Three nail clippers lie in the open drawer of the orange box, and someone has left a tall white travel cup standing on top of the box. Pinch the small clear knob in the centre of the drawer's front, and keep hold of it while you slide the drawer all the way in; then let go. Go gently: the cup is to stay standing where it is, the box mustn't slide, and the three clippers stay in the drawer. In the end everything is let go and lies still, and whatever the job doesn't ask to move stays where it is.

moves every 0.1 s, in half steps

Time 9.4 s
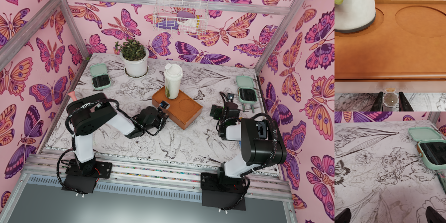C557 R586695386519544588598497481091 L508706376559552562573500432018

L498504504
L498504504
L498504504
L498504504
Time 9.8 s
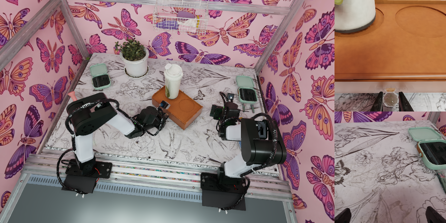C557 R586695386519544588598497481091 L508706376559552562573500432018

L498504502
L498504502
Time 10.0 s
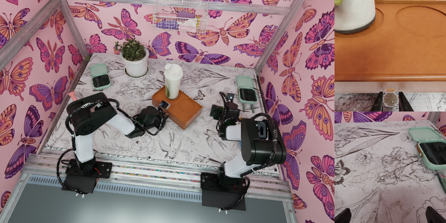C557 R586695386519544588598497481091 L508706376559552562573500432018

L498504500
L498504500
L498504500
L498504500
L498504500
L498504500500500502528
